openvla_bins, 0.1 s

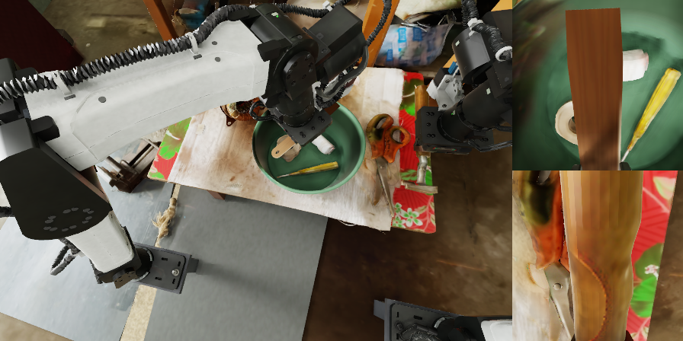R 324 -47 466, 11 25 96, 99 10 -13, 21. L 92 -82 482, 28 18 94, 58 75 -31, 22. Camera 877, -10 -37 -92

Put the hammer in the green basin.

127 127 126 129 128 128 0 129 132 136 127 127 128 0
